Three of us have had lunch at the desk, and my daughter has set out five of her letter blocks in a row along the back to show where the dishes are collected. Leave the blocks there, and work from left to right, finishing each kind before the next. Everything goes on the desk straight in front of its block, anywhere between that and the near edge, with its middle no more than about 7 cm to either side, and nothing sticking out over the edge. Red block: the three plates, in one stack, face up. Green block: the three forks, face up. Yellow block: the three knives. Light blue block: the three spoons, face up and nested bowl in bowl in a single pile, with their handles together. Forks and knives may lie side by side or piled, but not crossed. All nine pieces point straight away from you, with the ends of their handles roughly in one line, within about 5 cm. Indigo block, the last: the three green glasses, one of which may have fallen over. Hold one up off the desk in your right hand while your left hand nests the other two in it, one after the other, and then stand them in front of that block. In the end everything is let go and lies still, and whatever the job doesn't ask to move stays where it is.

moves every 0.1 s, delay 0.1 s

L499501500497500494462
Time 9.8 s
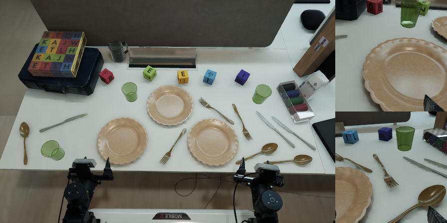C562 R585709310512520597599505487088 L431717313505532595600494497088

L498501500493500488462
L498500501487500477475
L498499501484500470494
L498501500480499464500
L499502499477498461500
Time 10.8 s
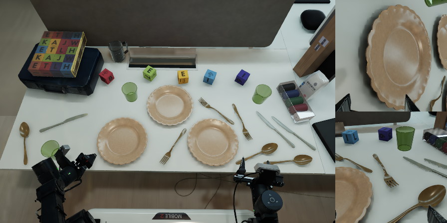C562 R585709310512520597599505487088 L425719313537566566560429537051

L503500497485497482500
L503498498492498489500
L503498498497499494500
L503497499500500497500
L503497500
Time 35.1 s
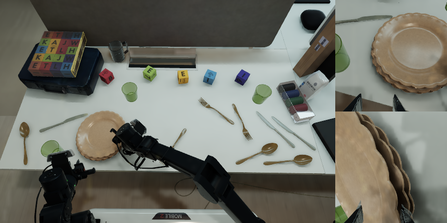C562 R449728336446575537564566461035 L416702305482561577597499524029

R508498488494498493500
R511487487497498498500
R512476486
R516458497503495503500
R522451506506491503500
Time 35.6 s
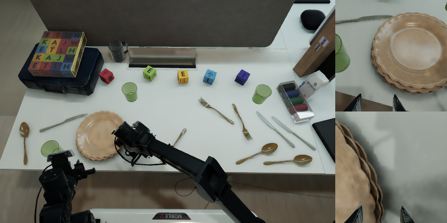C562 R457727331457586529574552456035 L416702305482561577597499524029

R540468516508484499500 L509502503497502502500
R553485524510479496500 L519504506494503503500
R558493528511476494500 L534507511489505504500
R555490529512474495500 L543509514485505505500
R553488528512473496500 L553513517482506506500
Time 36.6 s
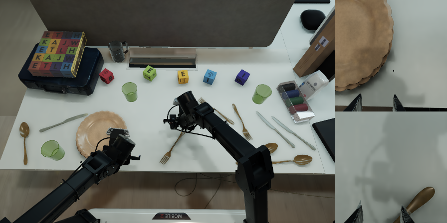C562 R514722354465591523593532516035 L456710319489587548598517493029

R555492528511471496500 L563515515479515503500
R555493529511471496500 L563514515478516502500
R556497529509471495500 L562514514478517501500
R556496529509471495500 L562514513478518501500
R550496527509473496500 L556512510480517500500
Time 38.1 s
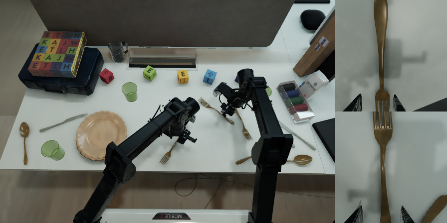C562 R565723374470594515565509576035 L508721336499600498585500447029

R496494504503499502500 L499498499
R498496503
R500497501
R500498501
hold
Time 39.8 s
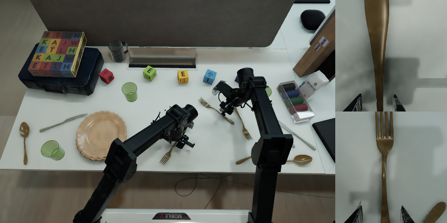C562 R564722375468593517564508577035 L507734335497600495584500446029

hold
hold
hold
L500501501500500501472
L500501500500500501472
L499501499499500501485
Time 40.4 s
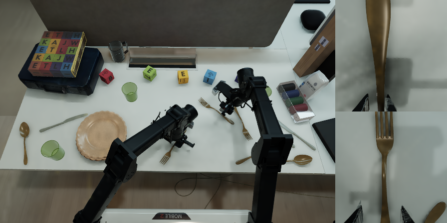C562 R564722375468593517564508577035 L507735335497600495584500446011

L499501499499500500495
L500500499500500500495
L500501499500500500495
hold
hold
L499490499
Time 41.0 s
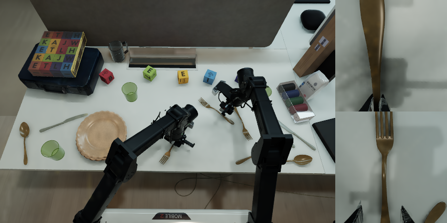C562 R564722375468593517564508577035 L507735336497600496584500446006

L499479499
L491471500500516499495
L483470500501531498495
L476479501502545498495
L474488504503551497495
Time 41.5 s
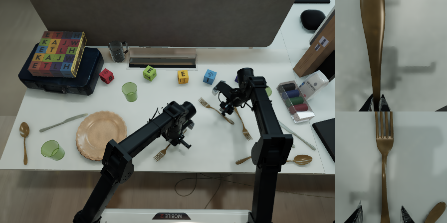C562 R564722375468593517564508577035 L503727334496600495569499428006

L474496506503554497495
L476497507503555497495
L477495506504555497495
L477496505504555497495
L476496506504555497495
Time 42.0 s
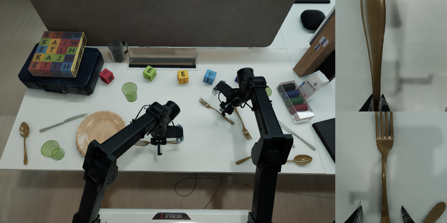C562 R564722375468593517564508577035 L489726335495600498496498400006

L476496507504556498495
L476496507504556499495
L476496506504556500495
L476496505504555500495
L476496505504555500495
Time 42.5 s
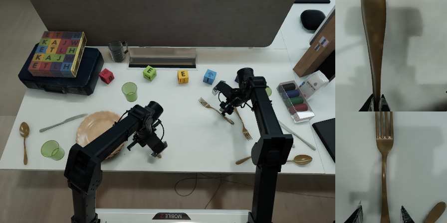C562 R564722375468593517564508577035 L476726336497600503423500436006

L477503506504553501495
L479509506504551501495
L489516505503532500495
L498518505503515499495
L504515505503505498495
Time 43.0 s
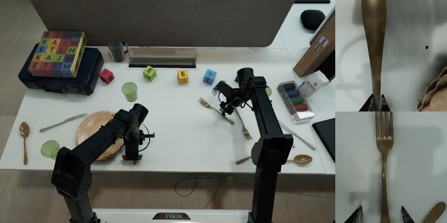C562 R564722375468593517564508577035 L466731337499600506400499497006

L504511504
L504505504
L503501503
L503500503
L503500503
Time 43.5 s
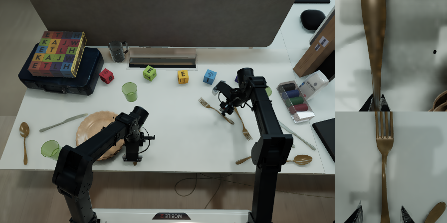C562 R564722375468593517564508577035 L467734337499600507400499500006

L503500503
L503500503
L503500503
L502499502
L501499502
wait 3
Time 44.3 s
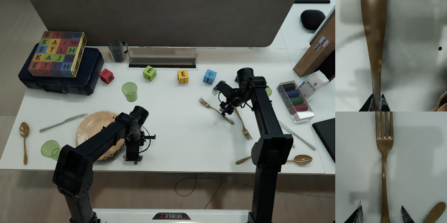C562 R564722375468593517564508577035 L467734338500600508400500500006

hold
R497508501500500500493 L500500499499500500519
R494515503500500500493 L500500499499500500519
R490527505499499500495 L499489498499500500515
R488535506 L499479498
R491535503 L494465495503489500500
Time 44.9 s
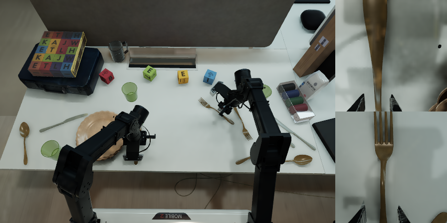C562 R561726377468593518563507578028 L468732338501600507400501500023

R495528502 L488457491505479499500
R499515502 L479466487509463498500
R500510500 L473480484511452496500
R501507499 L471488484513446493500
R501506498 L472488487515444491500
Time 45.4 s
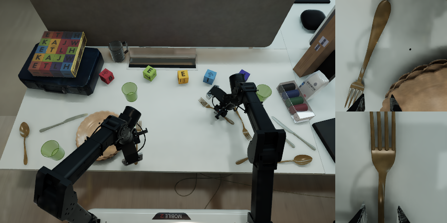C562 R559734378467593517562507578028 L460719332498598518410506457024

R501506498 L473487489516444488500
R500506498 L473488489517445486500
R501505498 L472488488518446483500
R501504499 L472487488519447482500
L472487489519448480500
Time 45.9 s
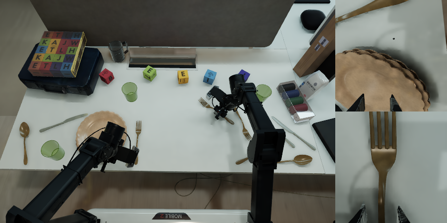C562 R559735378467593517563508577028 L446713323493592538474535410024

L472487489519449478500
L472487489520451475500
L472487488521452474500
L473486488521453472500
L472486488521454470500
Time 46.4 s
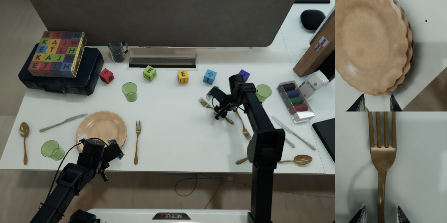C562 R559735378468593516563508577028 L433708315488582556554553434024

L472486488522456468500
L473487488523459467500
L475487489522462466500
L476487490522465466500
L483489493518474473500
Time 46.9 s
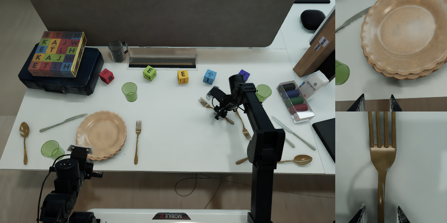C562 R559735378468593516563508577028 L419704306482568571597524501024

L489491496514482480500
L495494500508492489500
L498495502504497495500
L500496504503499499500
L499496503
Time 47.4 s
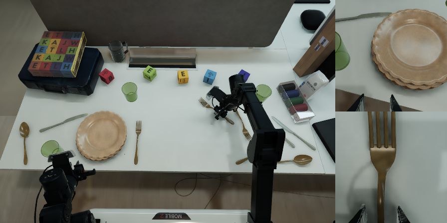C562 R559735378468593516563508577028 L416702304482563576597500523024

L498496503
L497497503
L498498503
L499499502
hold
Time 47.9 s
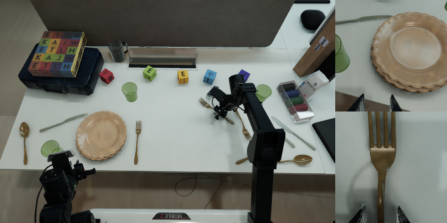C562 R559735378468593516563508577028 L416702305481561577597500524024

hold
hold
hold
R500500500500500500471
R500500500500500500471
R500500500500500500484
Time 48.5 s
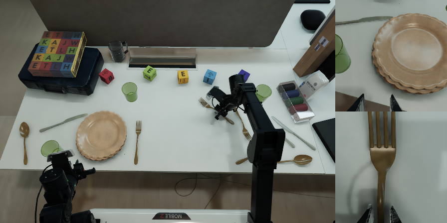C562 R559735378468593516563508577010 L416702305481561577597500524024

R500500500500500500495
R500500500500500500495
R500500500500500500495
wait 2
R500489499
R500478499
R483472492500505500495
R466471483500510500495
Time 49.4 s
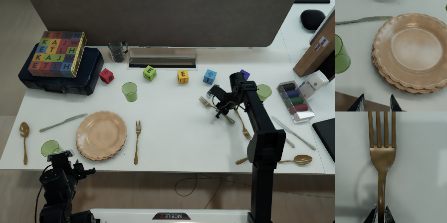C562 R559731377468594516564508577005 L416702305481561577597500524024

R444480475499516500495
R434489473500521500495
R433496472500524500495
R434496473501525501495
R435495474502526501495
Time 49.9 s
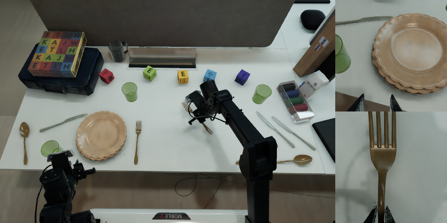C562 R532727363475595520581509559005 L416702305481561577597500524024

R435495474502526501495
R434496472502526502495
R435496473503526502495
R435498473503527502495
R436499472502527502495
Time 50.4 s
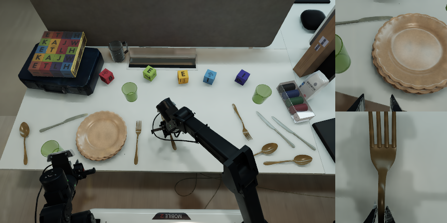C562 R499725349483594530596509527006 L416702305481561577597500524024

R445505474502524501495
R453511478502522501495
R477518490502514500495
R495522499502508499495
R503516507502504500495
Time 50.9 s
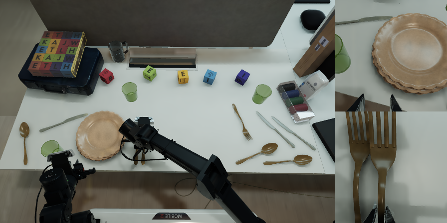C562 R476731336490594534599510501006 L416702305481561577597500524024

R502511508503502500495
R501504506
R500501503
R500499503
R500499503
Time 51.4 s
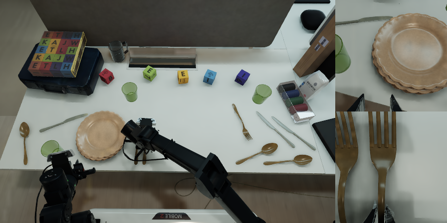C562 R477735338491593535599510499006 L416702305481561577597500524024

R500498502
R500498502
R500499502
R500499502
R500499502
hold
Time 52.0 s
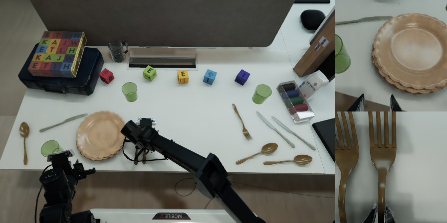C562 R477735338491593536600510499006 L416702305481561577597500524024

hold
hold
R501499500500501500519
R501499500500500500519
R500500500500500500514
hold
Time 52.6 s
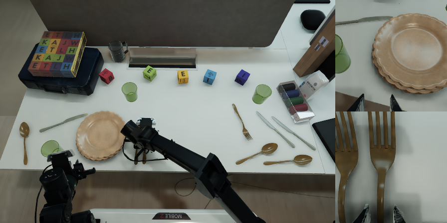C562 R477735339492593537600509498022 L416702305481561577597500524024

hold
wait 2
R500490499
R501480498
R511467499498507502500
R521460500496514504500
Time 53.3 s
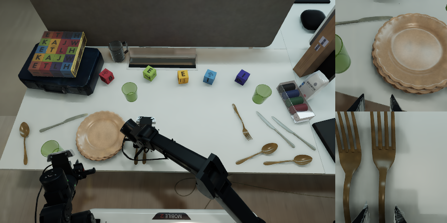C562 R478731339492593537599510498023 L416702305481561577597500524024

R543473507493530508500
R560490514490543512500
R569502518489550512500
R565503518490551513500
R562500516492552512500
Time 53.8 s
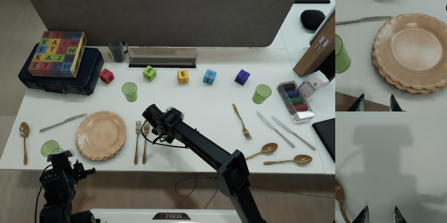C562 R502722344498595530581519444023 L416702305481561577597500524024

R562500515492552511500
R564501515492552510500
R565501514492552509500
R565501514493553507500
R565501513493553506500
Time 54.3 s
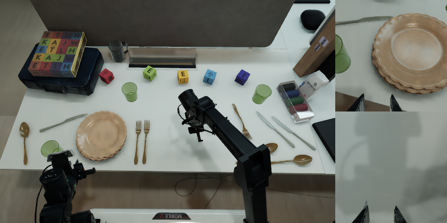C562 R532722352504598520511520403023 L416702305481561577597500524024

R565500513494553505500
R564502513494553504500
R564504512494553503500
R564504512495554502500
R560504510496550501500
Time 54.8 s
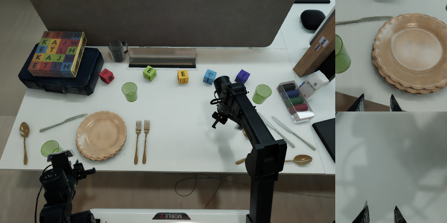C562 R563720360510599510433514427023 L416702305481561577597500524024

R555504509496546500500
R541504504496535500500
R529504501496526500500
R513503497497514500500
R504504496497505500500
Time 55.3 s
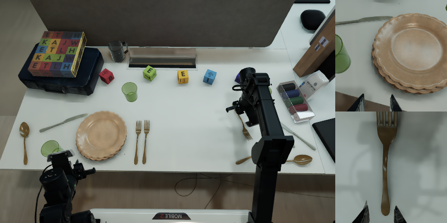C562 R584720366513599502404513475023 L416702305481561577597500524024

R499504495497501500500
R499504496
R499504496
R499504496
R500503497
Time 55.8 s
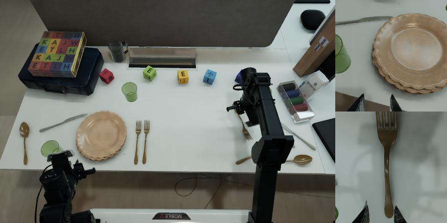C562 R584721366513599500403513478023 L416702305481561577597500524024

R500502498
hold
hold
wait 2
R501508499498500500505
R502517499496500500505
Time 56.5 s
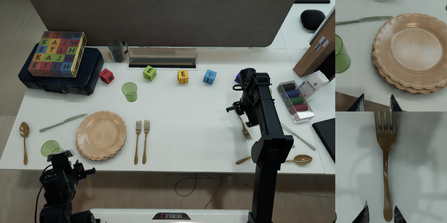C562 R584721365513599499403512477024 L416702305481561577597500524024

R503529499493499500500
R503535498491499500500
R503529498494499500500
R503520498497499500500
R502508501
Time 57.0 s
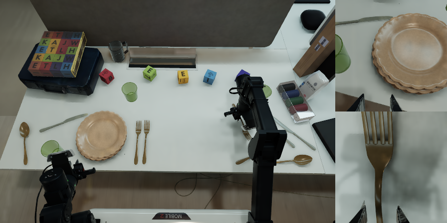C562 R584734364513598488403510476027 L416702305481561577597500524024

R501503502
hold
hold
hold
R501501500500500500472
R501501500500500500472
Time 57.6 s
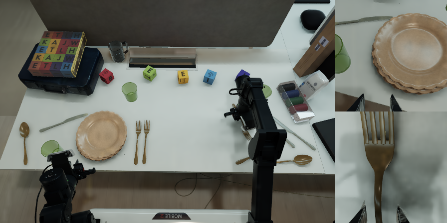C562 R585735364513599489404510476021 L416702305481561577597500524024

R501501500500500500485
R501501500500500500495
R501501500500500500495
R500501500500500500495
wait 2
R501490500502500500495
R500479500504500500495
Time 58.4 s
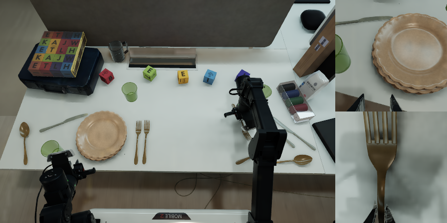C562 R585735364513599489404510475006 L416702305481561577597500524024

R484470495505487502495
R466465492505473503495
R446476489503458505495
R435489486501450505495
R434496484500447505495
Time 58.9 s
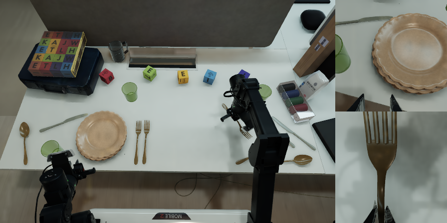C562 R573727360512599497418508444006 L416702305481561577597500524024

R435495485501446505495
R436493486502446504495
R436493485502446504495
R435493485503446503495
R436494484504446502495
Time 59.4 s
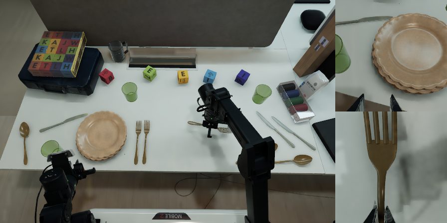C562 R544727352506600503487504401006 L416702305481561577597500524024

R435494484505446502495
R435493484505446502495
R435493484505446501495
R435495484505446500495
R435497483506446499495
